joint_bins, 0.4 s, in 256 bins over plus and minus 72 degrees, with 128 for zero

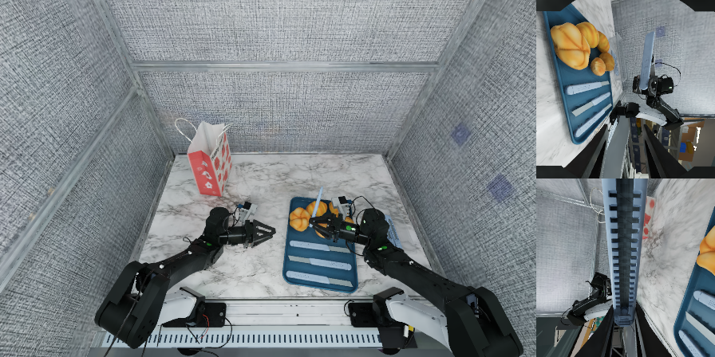R joints 20 61 20 30 -48 73, 241 -87 193, 37 92 -14, 9 -18 -98, 24. L joints -24 71 22 31 56 -66, 213 55 167, 14 -98 -17, -11 -19 98, 46. Camera -133 60 876, 63 0 -77, 0 -100 0

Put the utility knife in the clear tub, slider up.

107 114 149 49 154 77 1 101 118 145 66 98 177 123
